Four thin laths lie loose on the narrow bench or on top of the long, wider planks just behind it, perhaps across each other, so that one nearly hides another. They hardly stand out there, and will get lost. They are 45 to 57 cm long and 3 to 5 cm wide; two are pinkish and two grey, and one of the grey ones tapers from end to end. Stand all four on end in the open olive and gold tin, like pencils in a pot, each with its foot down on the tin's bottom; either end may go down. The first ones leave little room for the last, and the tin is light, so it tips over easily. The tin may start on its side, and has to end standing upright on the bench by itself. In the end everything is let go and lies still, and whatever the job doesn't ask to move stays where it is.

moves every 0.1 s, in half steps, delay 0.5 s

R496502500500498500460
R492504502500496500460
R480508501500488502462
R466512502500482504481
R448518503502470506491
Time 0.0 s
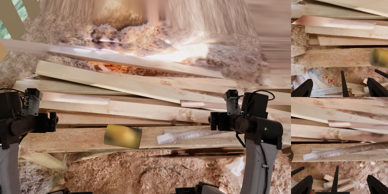C560 R590668320496588547600502504092 L418668316498588548600501502092

R434520504506464508500
R420524501507456510500
R410522501511450513500
R406520498513448515500
R404522498513446515500
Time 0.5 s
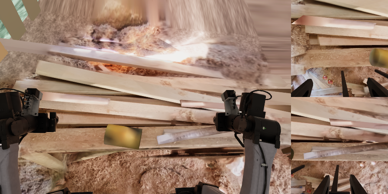C560 R588670320494589545600503508035 L418668316498588548600501502092

R430510500511460513500
R430512498513460513500
R426516496513458515500
R434516492511464513500
R430518490511462513500
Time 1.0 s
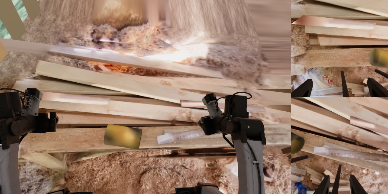C560 R574678320477589540594509533035 L418668316498588548600501502092

R424520489513460515500
R433516488511464515500
R431518488511462515500
R427520488513460517500
R433520486511462515500
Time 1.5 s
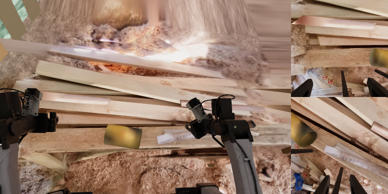C560 R562685319463586534583514554035 L418668316498588548600501502092

R429522482511460517500
R425524481511460517500
R431524480509462515500
R429528478507462516500
R427530478507460516500
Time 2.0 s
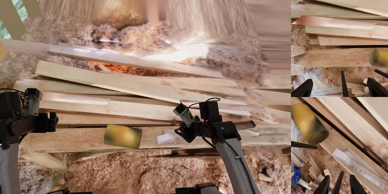C560 R550693317452583527569517571035 L418668316498588548600501502092

R433532476505464516500
R432536472505462516500
R430536470505460516500
R435530474505464514500
R437536474503466514500
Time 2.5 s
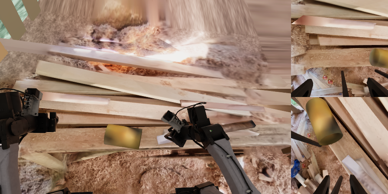C560 R539700313442579518551518584035 L418668316498588548600501502092

R443536475503470514500
R449534475503474514500
R457532479501478512500
R463526484501482512500
R467524486501484510500
